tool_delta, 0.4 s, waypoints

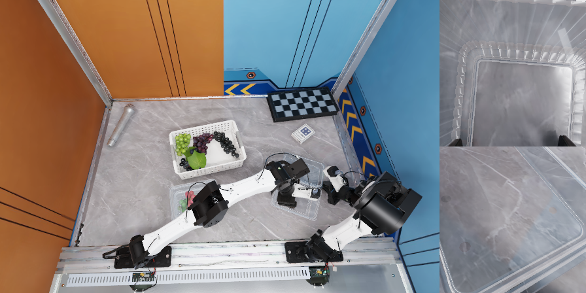R 406 960 375, -52 60 60, 77 3 64, 0. L 283 958 315, 45 88 -11, -29 3 -96, 67. Camera 976, -1 86 50, 100 1 0

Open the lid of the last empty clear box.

R516507503497501498500 L482500513501493499499
